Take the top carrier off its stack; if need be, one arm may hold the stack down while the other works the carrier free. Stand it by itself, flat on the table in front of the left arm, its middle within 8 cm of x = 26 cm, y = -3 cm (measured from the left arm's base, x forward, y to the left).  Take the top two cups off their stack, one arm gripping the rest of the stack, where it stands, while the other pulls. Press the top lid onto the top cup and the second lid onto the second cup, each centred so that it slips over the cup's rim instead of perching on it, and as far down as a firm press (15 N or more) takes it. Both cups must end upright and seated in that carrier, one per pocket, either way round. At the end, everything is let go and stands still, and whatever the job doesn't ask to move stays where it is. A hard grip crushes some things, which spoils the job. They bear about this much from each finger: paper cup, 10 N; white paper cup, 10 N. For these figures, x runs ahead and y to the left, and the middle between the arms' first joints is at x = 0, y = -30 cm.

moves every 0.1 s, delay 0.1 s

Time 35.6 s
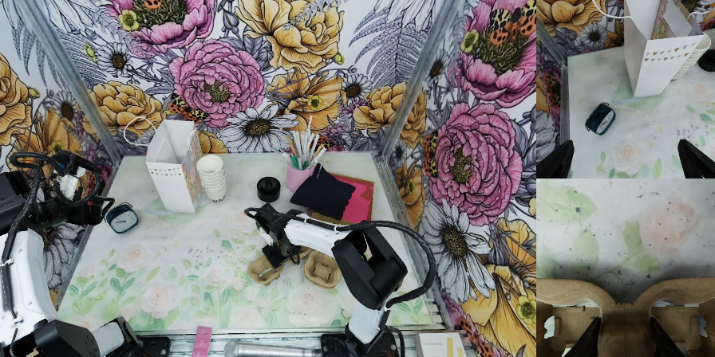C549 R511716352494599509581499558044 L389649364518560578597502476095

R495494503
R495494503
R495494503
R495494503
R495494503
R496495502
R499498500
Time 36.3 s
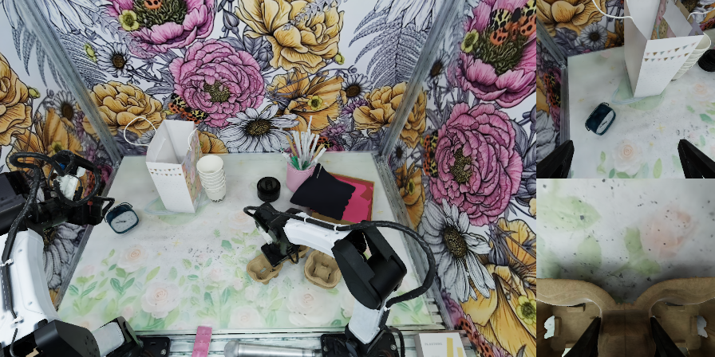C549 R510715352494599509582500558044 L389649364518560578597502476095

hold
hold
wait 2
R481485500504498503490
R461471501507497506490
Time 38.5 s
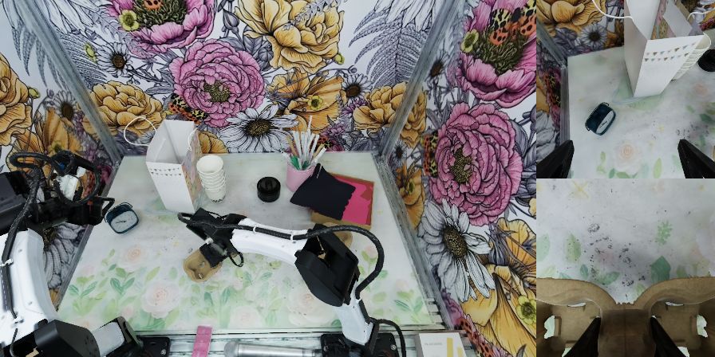C549 R461704352474593527574502567044 L389649364518560578597502476095

R462497508507499506490
R460496510508500507490
R453495511509500508490
R462496509508500506490
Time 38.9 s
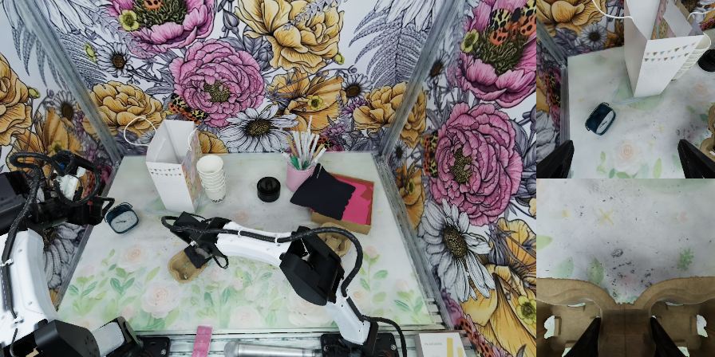C549 R449704353469590530572502569044 L389649364518560578597502476095

R463500508507500506490
R463504510507500506490
R462506511507500506490
R467511509506500505490
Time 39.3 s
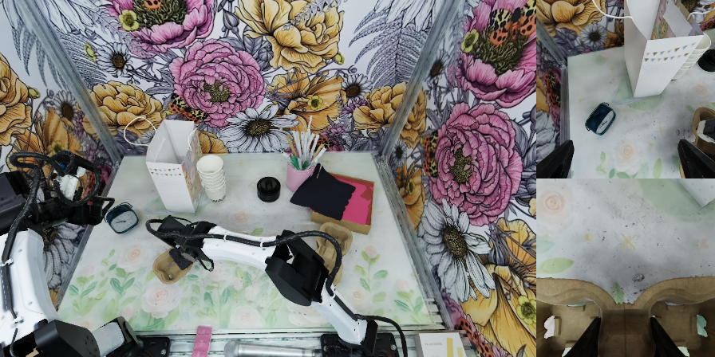C549 R438706353465587533571501571044 L389649364518560578597502476095

R475512507505501504490
R480511508505501504490
R483508509505501504490
R484505510504501505490
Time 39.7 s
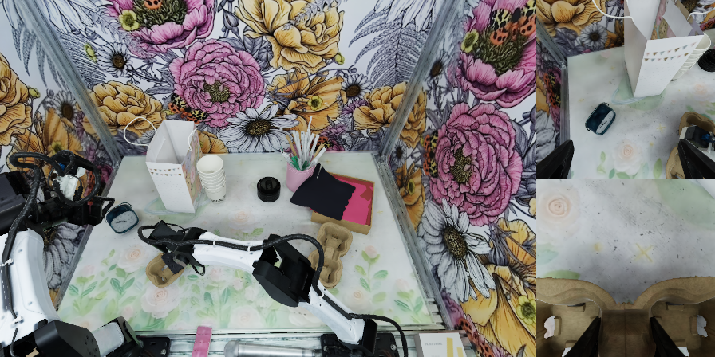C549 R432711353464587534570500572044 L389649364518560578597502476095

R486503509504501505490
R488503508504501505490
R489503507504501504490
R490505507504501504490
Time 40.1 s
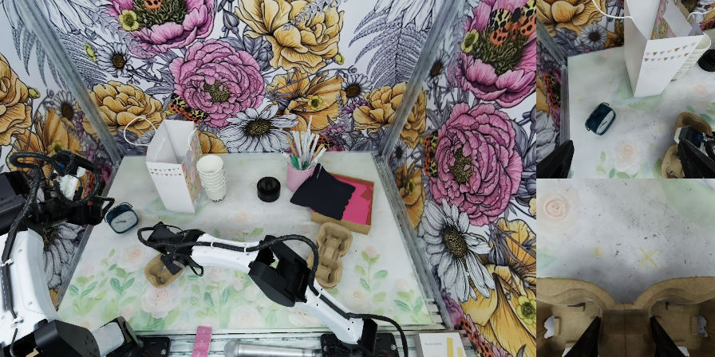C549 R430714354463586535570501572044 L389649364518560578597502476095

R491508506503501503490
R492505506503501503490
R493503506503501503490
R494500506503501503490
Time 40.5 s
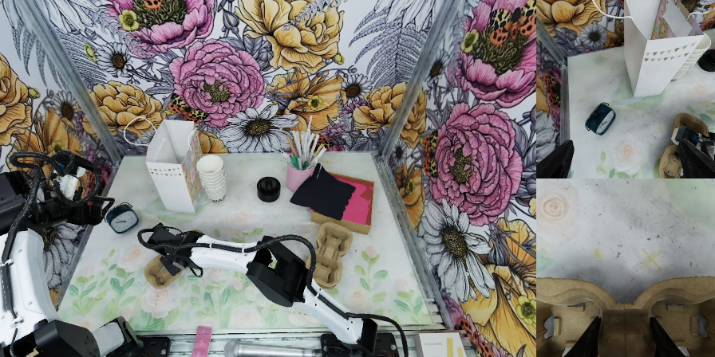C549 R429716354463586535570501572044 L389649364518560578597502476095

R494499506503501503490
R494500506503501503490
R495500506503501503490
R495499506503501503490
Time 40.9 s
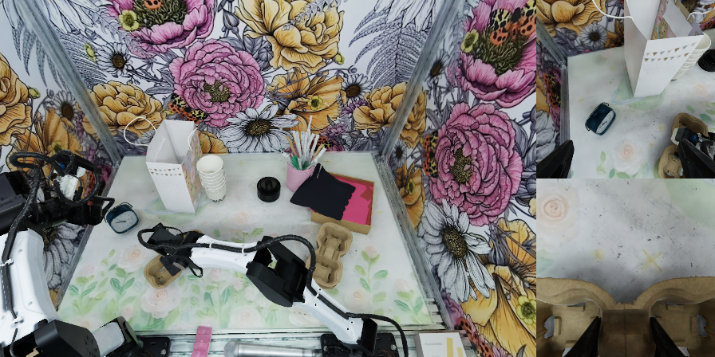C549 R429716354462586536570501572044 L389649364518560578597502476095

R495500505503501502490
R496500505503501502490
R496500505503501502490
R496501505503501502490
R496500505503501502490
R496500505503501502490
R496500505503501502490
R496501505503501502490
R496501505502501502490
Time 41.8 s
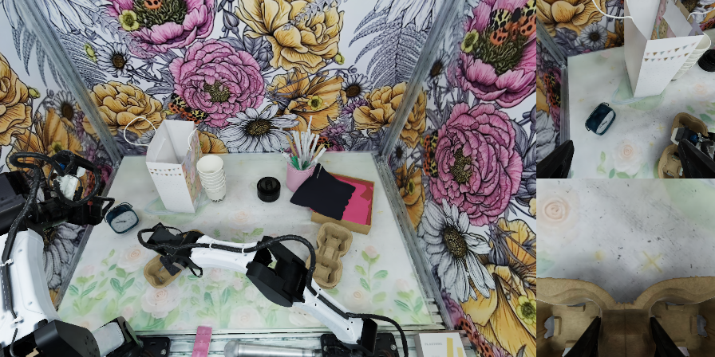C549 R428716354462585536570501572044 L389649364518560578597502476095

R496501504
R497502503
R497501504
R497501504
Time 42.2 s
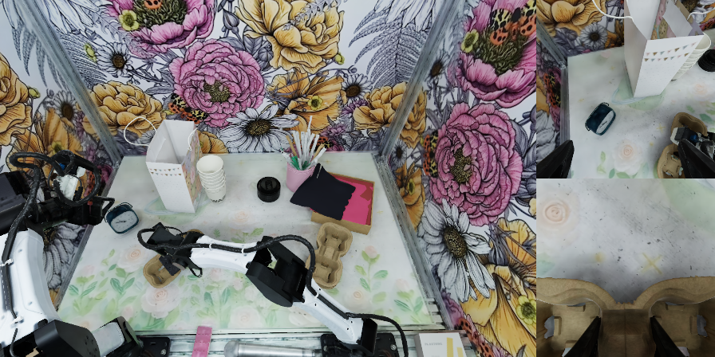C549 R428716355462585536570501571044 L389649364518560578597502476095

R497501504
R497500504
R497501504
R497500504
R497500504
R497500504502501501540
R497500504502501501540
R497501504502501501539
R497501503502501502512
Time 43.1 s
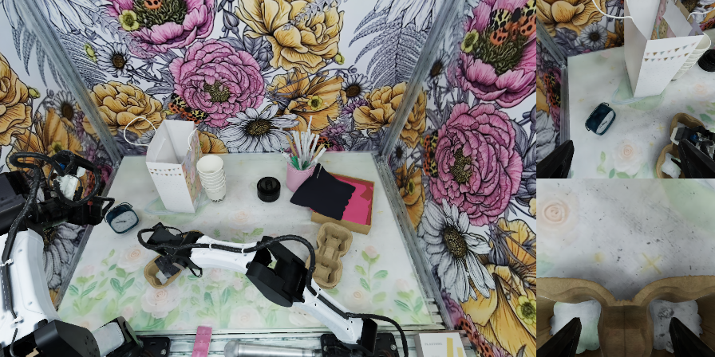C549 R428716355462585537570501571085 L389649364518560578597502476095

R497501503502501502506
R497501503
R498501503
R499502503
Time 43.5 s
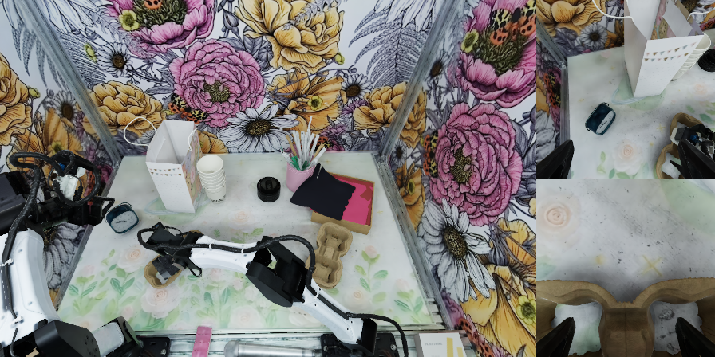C549 R428715355461584537570501571093 L389649364518560578597502476095

R501487501
R503472499
R505459497
R510447505504501504500
R515438514508501508500
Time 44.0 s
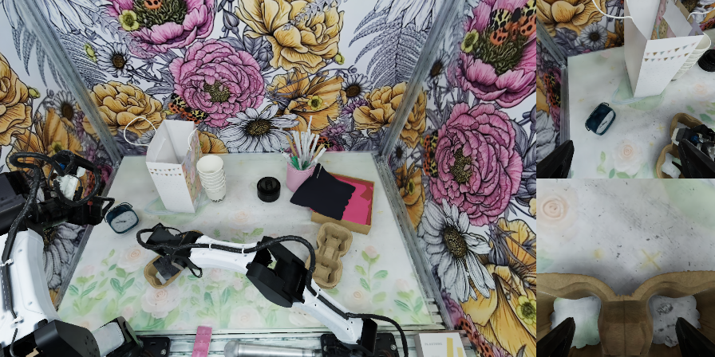C549 R429714354464586536570500571093 L389649364518560578597502476095

R518438520509501510500
R522453528512501512500 L514502503500496499500
R523468538514501513500 L528504506501491499500
R525480543515501514500 L538507507502486499500
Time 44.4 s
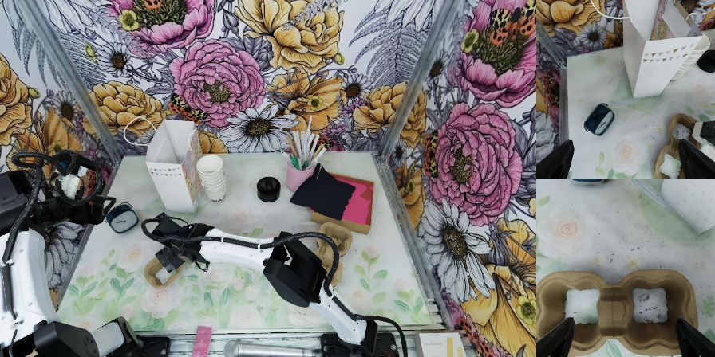C549 R435702357458581541571501571093 L392649365518560578597502476095

R513478535514500513500 L521504505502485500500
R509471534515499515500 L513503508503480500500
R508464535517498518500 L513504512503477500500
R514463537518498519500 L525509512503477500500
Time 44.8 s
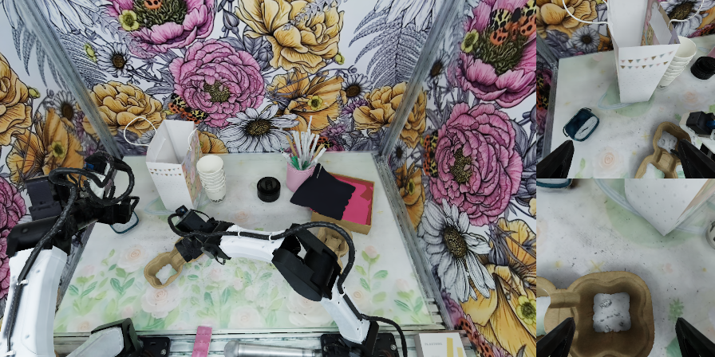C549 R444706366455575548572499569093 L406651366514559579598502482095

R508464531515498516500 L513504510503479500500
R509464534516499517500 L507501511504476500500
R509464533517498517500 L509501512505474500500
R516466534517497518500 L522505513505475500500
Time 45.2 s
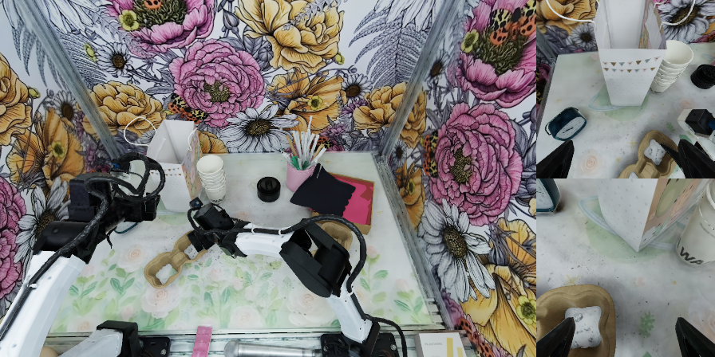C549 R450704376449565556574498568093 L418652368505558581600502492095

R510466528515497515500 L512506511504479500500
R512463531516498516500 L508505511504476500500
R511461531518497517500 L510502511505475500500
R516464533519497518500 L524501511506476500500
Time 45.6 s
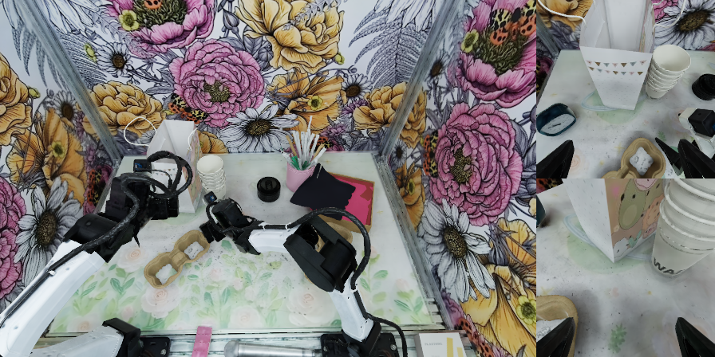C549 R457704384445555562574499567093 L429655370495558581600502505095

R512465526516497515500 L515497509506479500500
R511469528517497515500 L511495508507477500500
R508475526517497515500 L513495508507477501500
R510485527518496515500 L523498509506476502500
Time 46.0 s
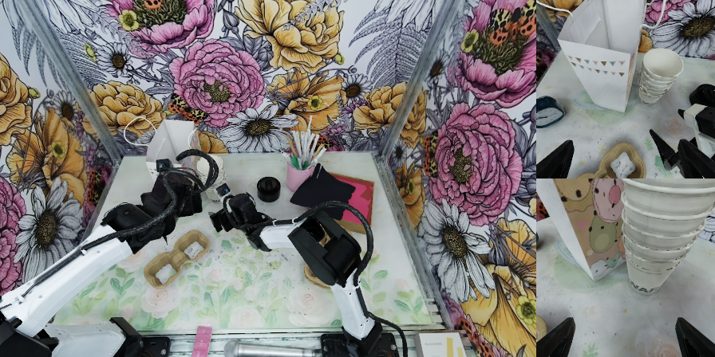C549 R463699394439540569575500566093 L440657373484556581598501519095

R508493519513497511500 L515501505504481502500
R503501518513498511500 L512502504504480503500
R496501517515497512500 L513500503505479503500
R492506520517497514500 L523499506506478503500
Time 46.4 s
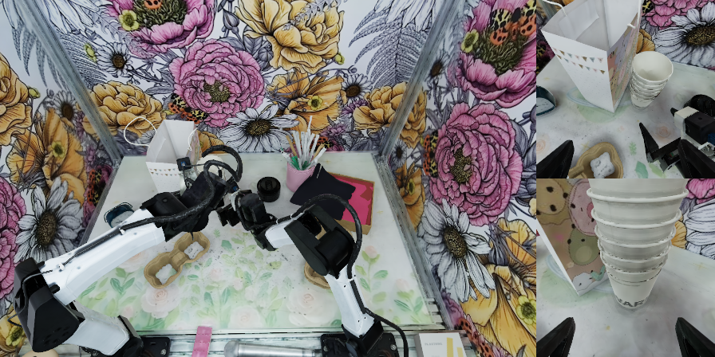C549 R466701401437528572575501566093 L451658376474555579595499532095

R492500516515497511500 L515503502504483504500
R496484511513498510500 L505506509504483506500
R498469507512499508500 L500505518504483506500
R498467506511499508500 L505503528504483506500
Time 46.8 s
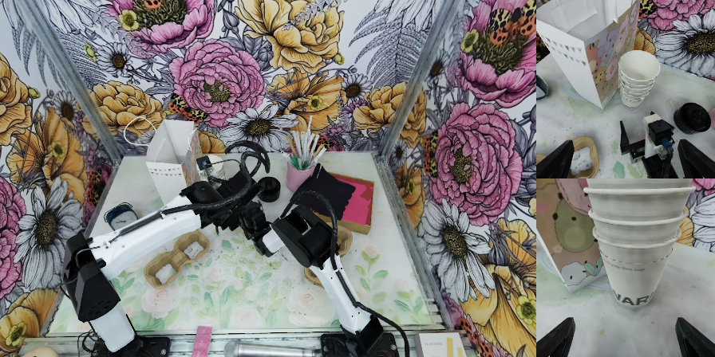C549 R463710403434521572574501567093 L463659379465554577590496544095

R499474505509499505500 L496508534503487507500
R500478504507499504500 L483509537501491508500
R500481504506499504500 L474507537501494509500
R500481504506499504500 L480501532502496507500
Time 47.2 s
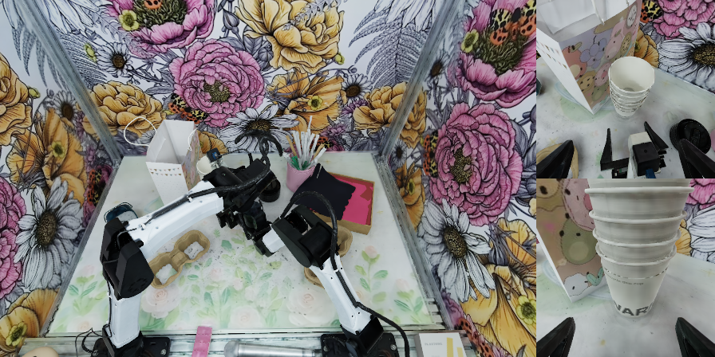C549 R463707404433517573574501567093 L464663390457553573585495553095

R500481504506499504500 L487502528502498507500
R500481504506499503500 L492504525501500507500
R500482504506499503500 L492505523500500507500
R500482504506499503500 L492505522500499506500
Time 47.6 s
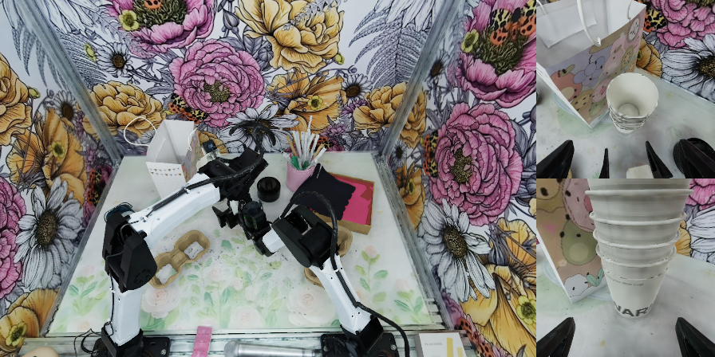C549 R463707404433516573574501567093 L461663398455551573584496554095

R500482504506499503500 L490505519500499505500
R500482503506499503500 L492505515499499505500
R500482503506499503500 L493506512499499505500
R500484503505499503500 L493507512499499505500
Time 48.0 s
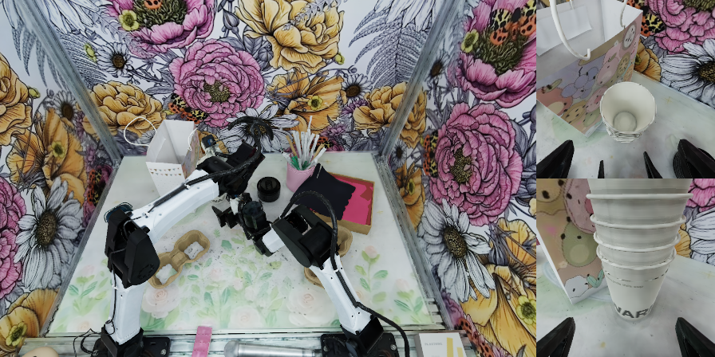C549 R463706404433515573574501568093 L460663404455550574584496554095

R501485503505499503500 L493508512499499505500
R501486503504499503500 L492507512499498505500
R501487503504499502500 L493506510499498505500
R501488503504500502500 L494505507499498505500
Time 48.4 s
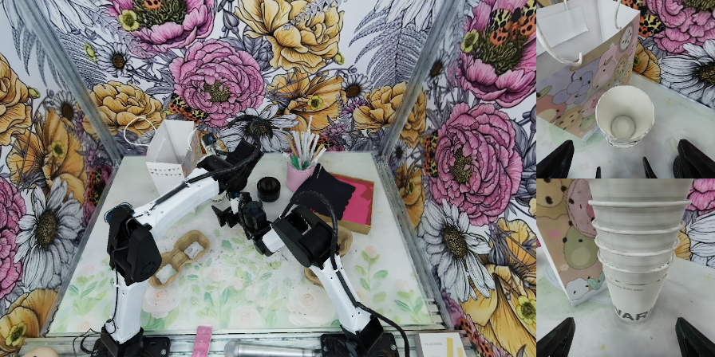C549 R463706404433514573574501568093 L459664406455550574584496554095

R501488503504500502500 L494505504499499505500
R501488503504500502500 L493505503499498504500
R501487503504500502500 L493505502499498504500
R501487503504500502500 L493506502498498505500
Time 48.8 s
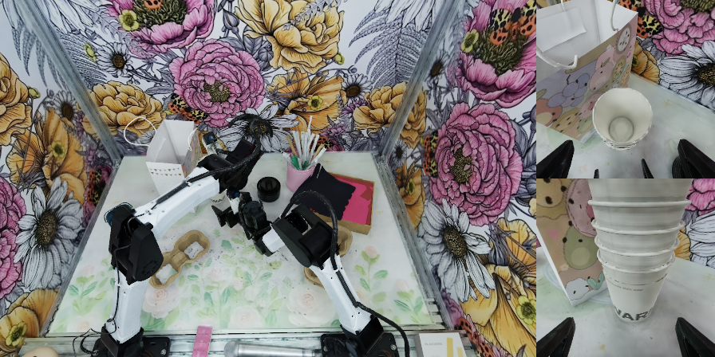C549 R463706404433514573573501568093 L460664407455550574584496554095

R501488503504500502500 L492506502499498505500
R501488503504500502500 L493505502499498505500
R501487503504500502500 L492506502499498505500
R501488503504500502500 L492506501498498505500
R501488503504500502500 L492506501498498505500
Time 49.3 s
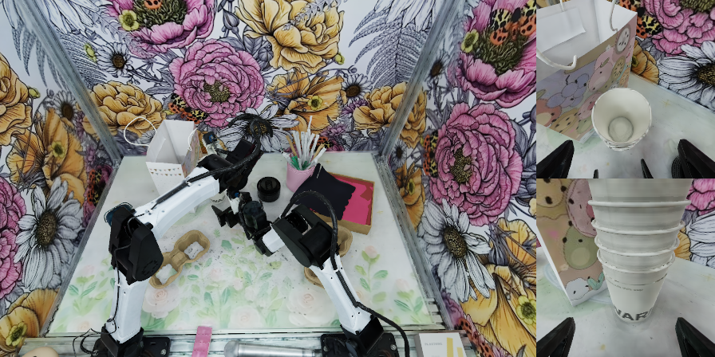C549 R463706404433514573573501568093 L460664407456550574584496553095

R501488503504500502500 L492506501498498505500
R501487503504500502500 L492506501498498505500
R501488503504500502500 L492506501498498505500
R501489502503500502500 L492506501498498505500
R501490502503500502500 L492506501498498505500
R501490502503500502500 L492506501498498505500
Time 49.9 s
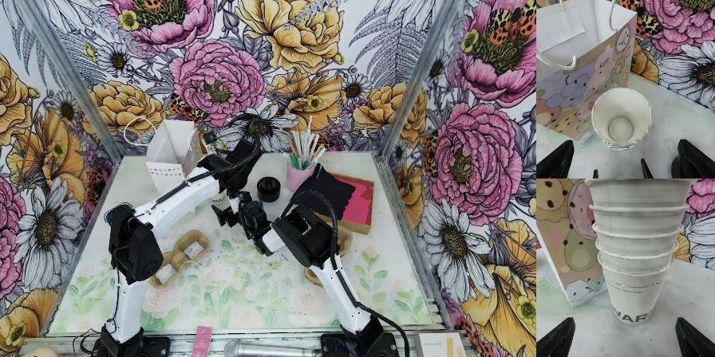C549 R463705404433513573573500568093 L460664408455550574584496553095

R501491502503500501500 L494505500499498504500
R501491502 L495502500500498503500
R501492502 L497498499
R501491502 L498498499
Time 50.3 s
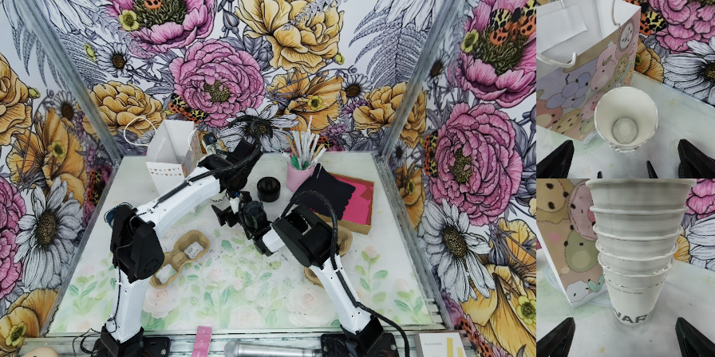C549 R463705404433513573573500568093 L458666408454550573584499554095

R501492502 L498498500
R501492502 L499498500
R501492502 L499498500
R501492502 L499498500
R501492502 L499497500
R501492502 L499497500
R500492502 L499497500
R500493501 L499497500
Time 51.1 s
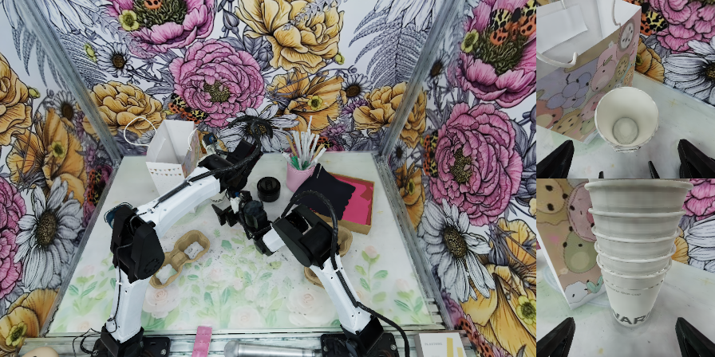C549 R463704405433512573574499568093 L458666408453550573584500554095

R499495500 L499497500
R499496499 L499497500
R499496499 L499497500
R493500512505499505493 L496501506
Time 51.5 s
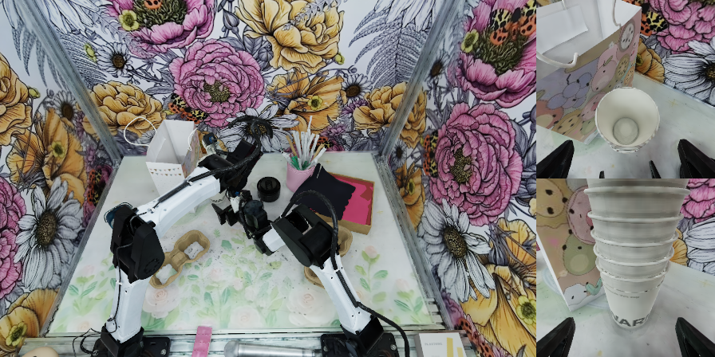C549 R463703405433511573574499568093 L458666408453550573584500555095

R486504525509499509493 L492505513
R485509528510499510500 L491508514
R486522522504499505500 L491512518
R486521515 L493514518
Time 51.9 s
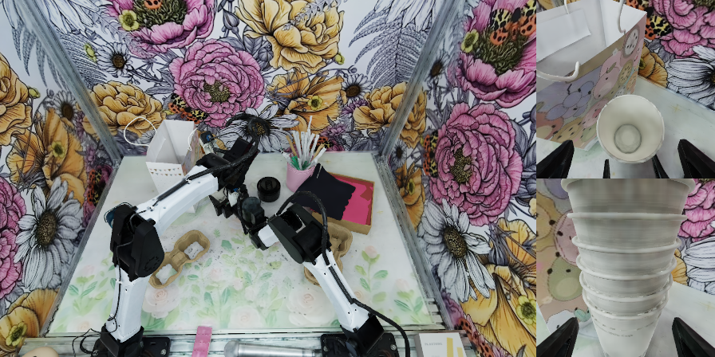C549 R459702413433498574574499567087 L455666411451549572583499556095

R484512512 L496516516
R487511509 L497518514
R491520504495499498500 L499518511498503499500
R493528502494499496500 L501518509498503499500
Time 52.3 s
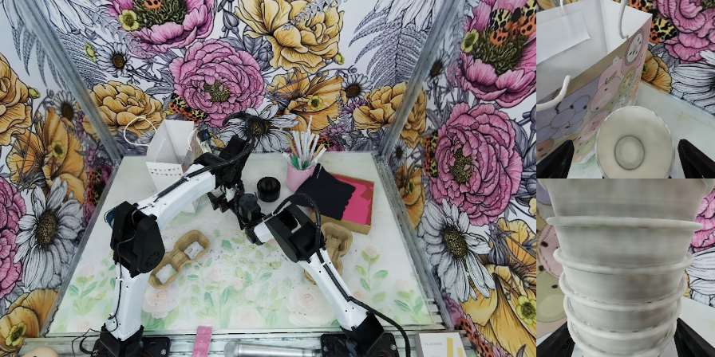C549 R455699418433491573574498568087 L452668415450548572582500557095

R494530501493500496500 L502517508499503499500
R495529500493500496500 L502515507499503499500
R496528499493500496500 L503516505499503498500
R498528499493500496500 L503516505499503498500
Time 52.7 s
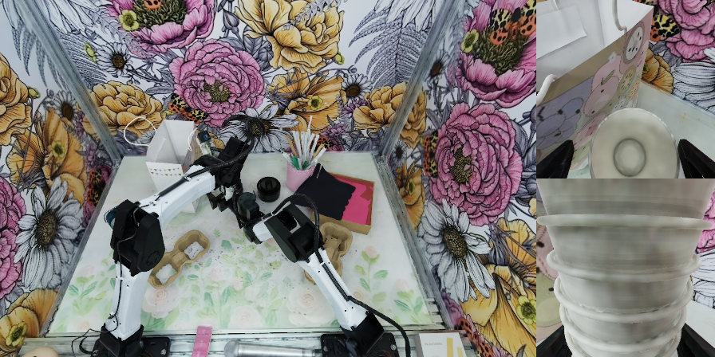C549 R454700419432491573573498568087 L451671417450547572582501557095

R498527499494500496500 L504517504498503498500
R498527498494500497500 L504514503498502498500
R498527498494500497500 L504511502499502498500
R498526498494500497500 L504510501499502498500
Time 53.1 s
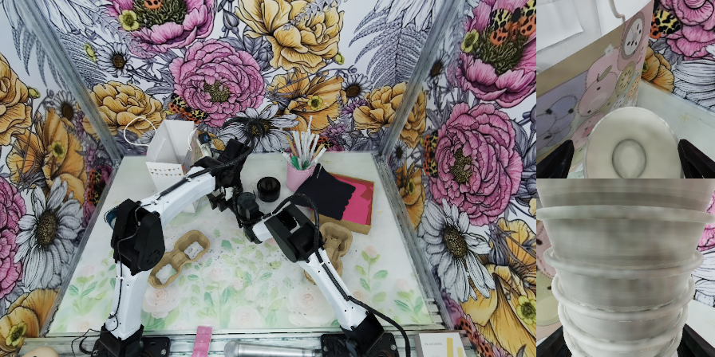C549 R454700419432492573573498568087 L451674418450547572582501557095

R498524498494500497500 L504508501499502498500
R498523498494500497500 L503508500498502498500
R498523498494500497500 L503508500498502498500
R498523498495500497500 L503508500498502498500
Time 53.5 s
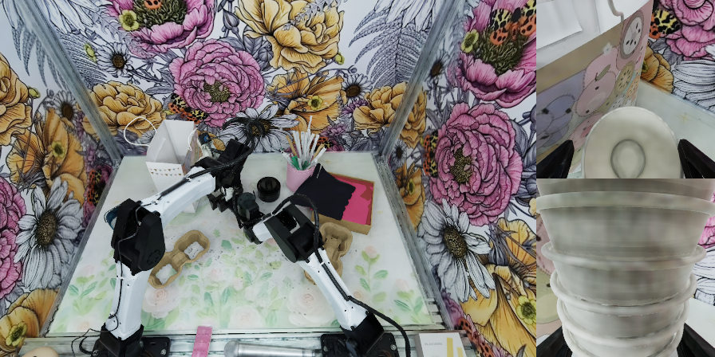C549 R454701419432493573573498568087 L451674418450547573582500557095

R498522498495500497500 L503508500498502498500
R498522498495500497500 L503508500498502498500
R498522498495500497500 L503508500498502498500
R498522498495500497500 L503508500
R498522498495500497500 L502507499
R499521499495500498500 L501506499
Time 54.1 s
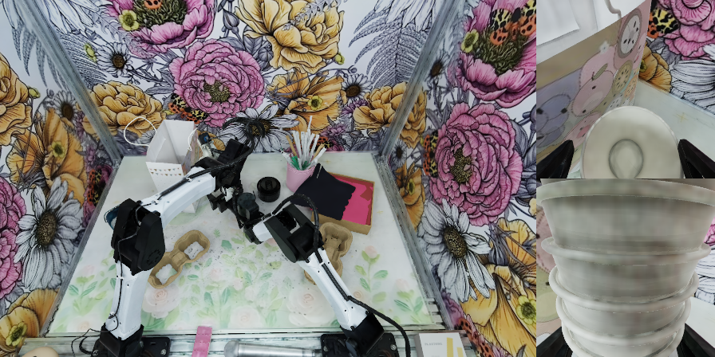C549 R454702419432494573573498568087 L451674419451548573583499556095

R500515499496500498500 L501506498
R500507500 L500506498
L500506498
L500506498
